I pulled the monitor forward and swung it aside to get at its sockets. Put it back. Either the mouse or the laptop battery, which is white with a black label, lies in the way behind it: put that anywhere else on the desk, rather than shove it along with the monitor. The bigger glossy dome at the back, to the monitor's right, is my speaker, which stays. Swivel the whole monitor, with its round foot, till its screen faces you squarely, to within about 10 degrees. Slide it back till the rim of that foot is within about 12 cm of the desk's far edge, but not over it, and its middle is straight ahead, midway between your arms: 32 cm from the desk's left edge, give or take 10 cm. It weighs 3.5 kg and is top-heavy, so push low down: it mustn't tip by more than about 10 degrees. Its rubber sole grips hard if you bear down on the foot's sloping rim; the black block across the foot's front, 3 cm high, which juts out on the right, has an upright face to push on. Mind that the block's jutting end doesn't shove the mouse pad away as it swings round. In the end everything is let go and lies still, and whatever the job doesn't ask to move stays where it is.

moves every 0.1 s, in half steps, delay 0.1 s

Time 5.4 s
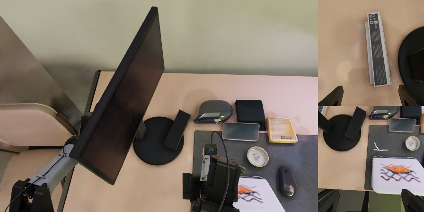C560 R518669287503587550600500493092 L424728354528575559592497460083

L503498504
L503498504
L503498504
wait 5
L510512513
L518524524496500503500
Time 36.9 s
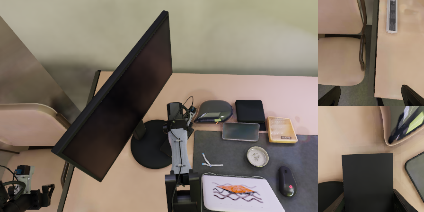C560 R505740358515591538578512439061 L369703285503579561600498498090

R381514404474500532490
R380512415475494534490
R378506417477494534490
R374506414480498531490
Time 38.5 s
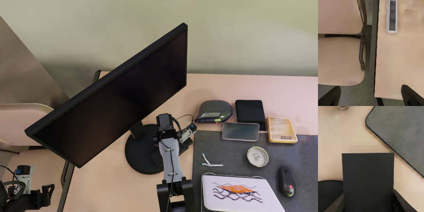C560 R502740339525593526554509416060 L369703285503579561600498498090

R366486431489498538490
R370482426489502536490
R371482434489498536490
R372478426489504538490
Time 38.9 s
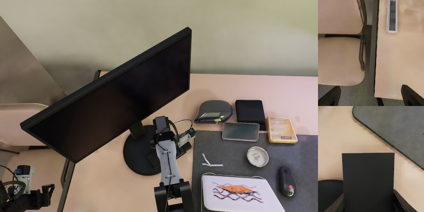C560 R500740334527594522546508411060 L369703285503579561600498498090

R378478429491506536490
R386476424491510534490
R384478412491520532490
R384482410491524532490
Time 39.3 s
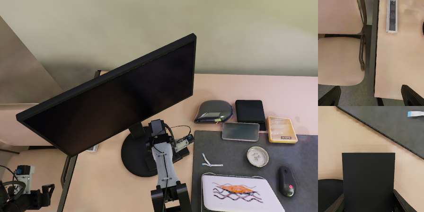C560 R497740328528594518535507407059 L369703285503579561600498498090

R389476417491522532490
R389478419491520534490
R385476418489520536490
R377476409489528538490
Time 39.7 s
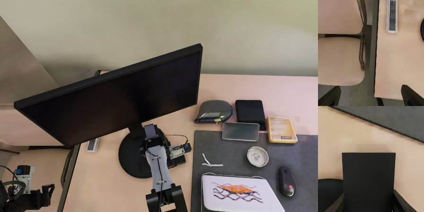C560 R493740322530595513520507402059 L369703285503579561600498498090

R375478409490528540490
R378480415490526542490
R372476416488518542490
R374476412490528542490
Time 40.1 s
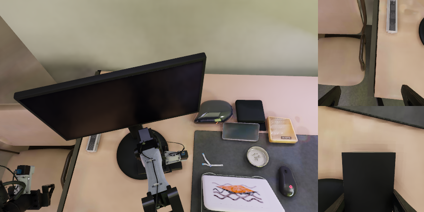C560 R490741316531595508508506400059 L369703285503579561600498498090

R374476414490530544490
R381478419488520544490
R386476424488512544490
R391476431488506544490
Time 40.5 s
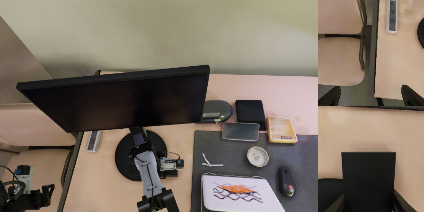C560 R486741310531595504495506400059 L369703285503579561600498498090

R394476437488502544490
R414474452495502537490
R430468464498502531490
R439466471502502526490
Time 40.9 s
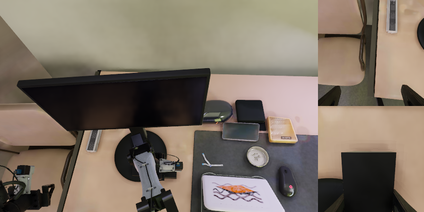C560 R485741309530595503492506401059 L369703285503579561600498498090

R439466473502502526490
R448466477504504524490
R455466482507504521490
R459468486507504519490
R464468487509504517490
R470468488508506515490
R474466492510506513490
R479466495512506510490
R479466497512506510490
R479466495512506510490
R479466495512506510490
R479468495512506510490
R479468495512506510490
R500500500500500500490
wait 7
R498498500500500502534
R498498500500500502534
R498498500500500500526
hold
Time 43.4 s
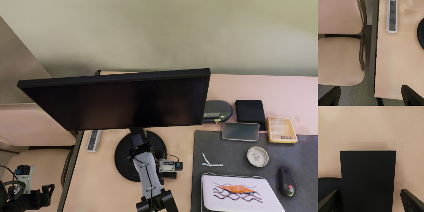C560 R485741309529596503491506401091 L369703285503579561600498498090

hold
hold
hold
R502476500501496496500
R502452500503494495500
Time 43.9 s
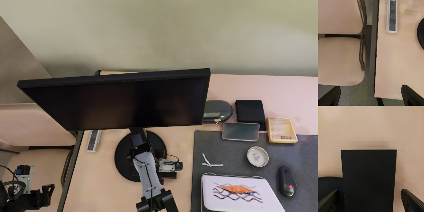C560 R485741309529596503491506401091 L369703285503579561600498498090

R502424500507488491500
R500398502512482488500
R496402501521472481500
R492414501529462477500
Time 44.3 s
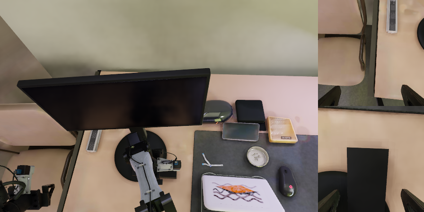C560 R483733308533594504496506400091 L369703285503579561600498498090

R497442490526458472500
R505468477519458467500
R511480476519460463500
R509482476519460463500
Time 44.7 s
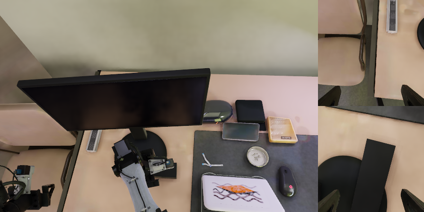C560 R479726308539589525517520403091 L369703285503579561600498498090

R509480476521458463495
R509478476521458463495
R511480476520460461495
R511484478520460461500
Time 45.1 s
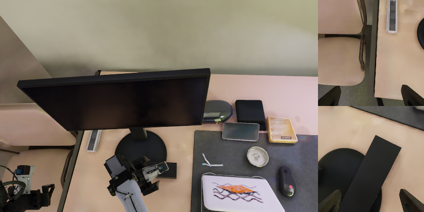C560 R475726306543579544540527412087 L369703285503579561600498498090

R511488476518460459500
R511488476518460457500
R511490476518460457494
R510492474518462457494
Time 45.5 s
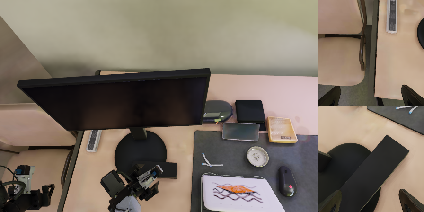C560 R471727304541567562561531427084 L369703285503579561600498498090

R512496474518462455495
R512500474518462455500
R514504472515462453495
R514508470515462449500
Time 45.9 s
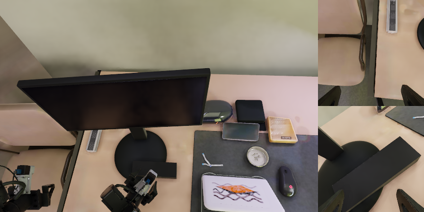C560 R468728302534551579577532445077 L369703285503579561600498498090

R512512470513462450494
R514520470512464446500
R513534468510464442495
R515548465505466439500
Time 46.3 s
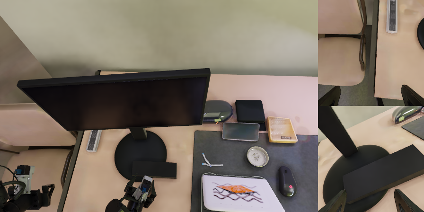C560 R464727299522533592589531467071 L369703285503579561600498498090

R518544469496476444500
R515540478494478448500
R508530485500478462500
R508532485499480466500
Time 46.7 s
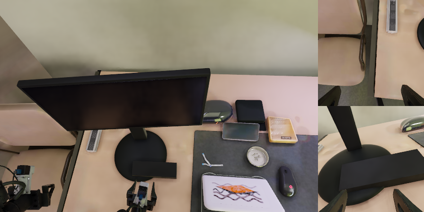C560 R463731297516523596597517480069 L369703285503579561600498498090

R511534490493484467500
R510524499492490475500
R511518504493492483500
R512514510496494488500
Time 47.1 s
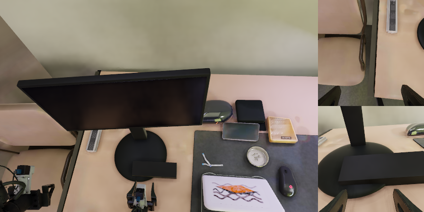C560 R462734296511521597599506488069 L369703285503579561600498498090

R512512510497496490500
R511510506497498490500
R509506505499498494500
R510504502
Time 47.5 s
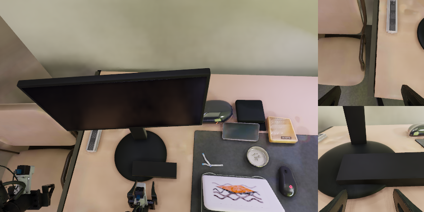C560 R462736297509521597599504490069 L369703285503579561600498498090

R512506502497500494500
R512504502497500494500
R512504502
R512504502
R512502500
R512502500
R512502500
R512504500
R512502502
R510502501
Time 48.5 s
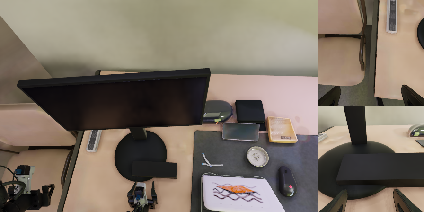C560 R462736298509521597599503490069 L369703285503579561600498498090

R510502501
R508502499
R508502499
R508502499
R508502499
R510502499
R508502499
R508502499
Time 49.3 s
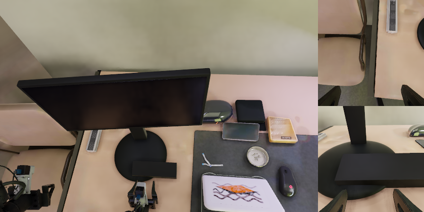C560 R462736298509521597599502490069 L369703285503579561600498498090

R506502499
R506502499
R506502497
R506500499
R498504510
R489508522500502498500
R486510530
R493514531
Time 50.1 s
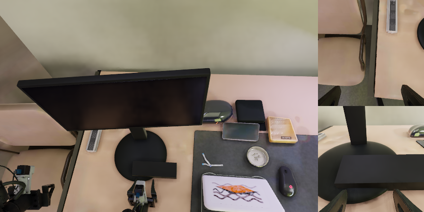C560 R461736300510521597599502490069 L369703285503579561600498498090

R496506529500500500500
R492496527503498504500
R487484532505498507500
R484474541508498511500
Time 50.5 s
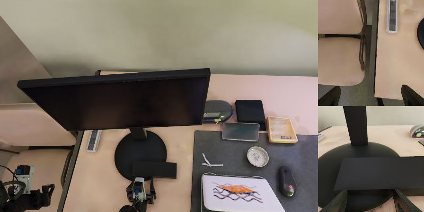C560 R460737303510521597599503489068 L369703285503579561600498498090

R481466560510496513500
R477458576512496514500
R476452586512496514500
R476448599512496514500
R481446614512496514500
R475438621515496516500
R479436643517500518500
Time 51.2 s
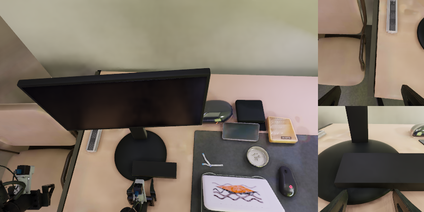C560 R460738302510523597600500490067 L369703285503579561600498498090

R500500500500500500500
R500500500500500500500
R496494501
R499498494
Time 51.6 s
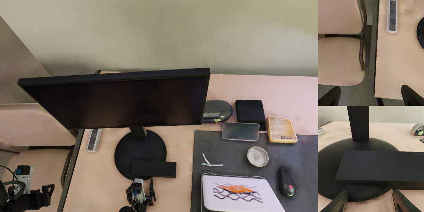C560 R460739301509524597600499491067 L369703285503579561600498498090

R501498494
R506492501504504501500
R509488509507508503500
R508494513507508503500
R507500519504506501500
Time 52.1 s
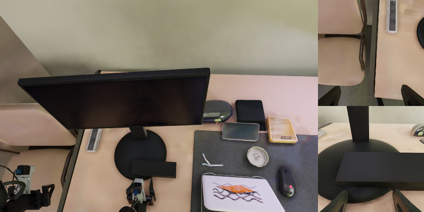C560 R460738301509522597600501490067 L369703285503579561600498498090

R506500523505506503500
R502494524505504505500
R494486527507500509500
R491478536510500513500
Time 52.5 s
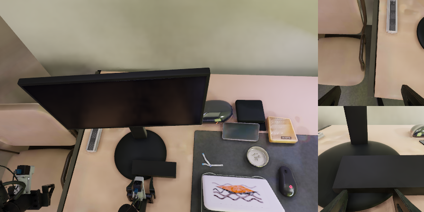C560 R460738303511521597599502489067 L369703285503579561600498498090

R490470554512500514500
R488462570513500516500
R488460583515500516500
R487456593515500516500
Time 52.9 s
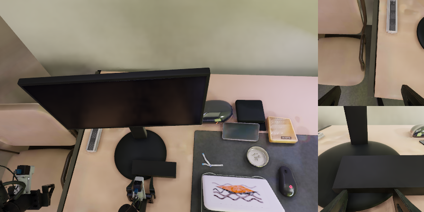C560 R460738303511521597599502489067 L369703285503579561600498498090

R500500500500500500500
R500500500
R503494506
R501496504
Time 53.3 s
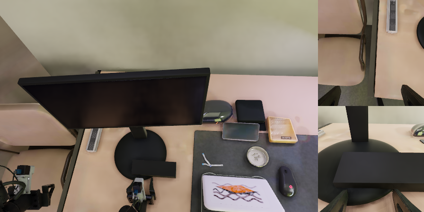C560 R460738302510522597599500490067 L369703285503579561600498498090

hold
hold
hold
hold
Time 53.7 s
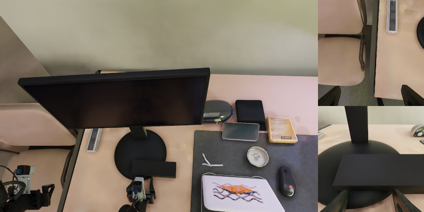C560 R460738303510521597599501489067 L369703285503579561600498498090

hold
hold
hold
hold
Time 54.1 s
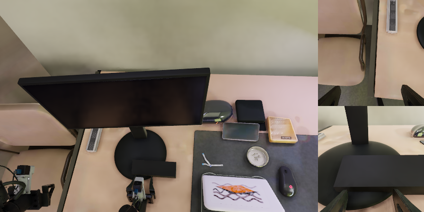C560 R460738303510521597599502489067 L369703285503579561600498498090

R505498505500502500500
R508494511500506500500
R505492519503504504500
R500484528505504507500
R493478535510502513500
R488472544512502514500
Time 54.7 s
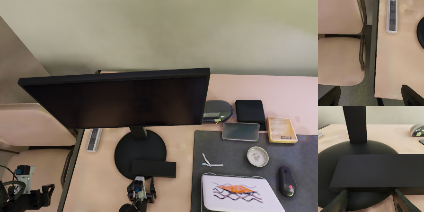C560 R461738303511522597599501488067 L369703285503579561600498498090

R487464561513500516500
R485456579515502518500
R485452589515502518500
R485446601515500518500
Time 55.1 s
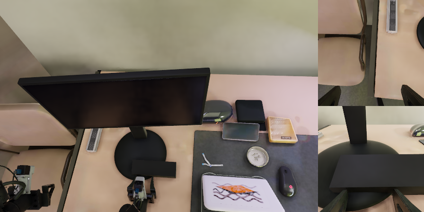C560 R461738303511521597599501489067 L369703285503579561600498498090

R491444619517502518500
R486440621517502518500
R489436641517504520500
R487434631517500518500
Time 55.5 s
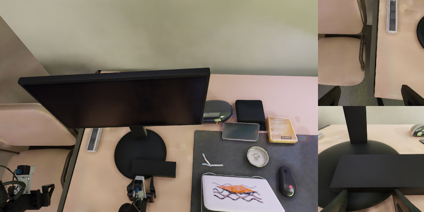C560 R461739303510522597599501489067 L369703285503579561600498498090

R500500500500500500500
R500500500500500500500
R510506482
R504512499495502495500
